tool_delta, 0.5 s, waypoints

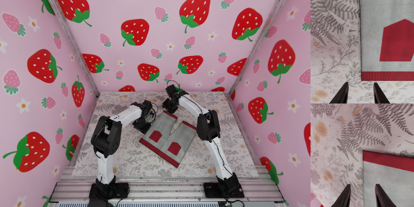R 71 829 633, -33 91 26, 73 42 -54, 36. L -88 829 456, 1 100 0, 81 0 -58, 38. Camera 896, -1 77 64, 100 1 0

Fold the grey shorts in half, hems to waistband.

R498497510503497499501 L497500504500498500501
